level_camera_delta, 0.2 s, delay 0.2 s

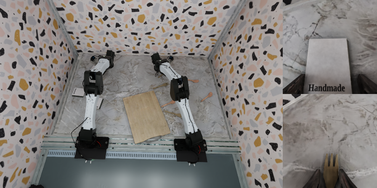R 224 945 768, 50 73 46, 70 -3 -72, 32. L -328 946 764, -63 72 29, 43 1 90, 79. Camera 960, 1 87 50, 100 -2 0

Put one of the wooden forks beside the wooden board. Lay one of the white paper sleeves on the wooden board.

R500500500500500500478 L500498500500500500485
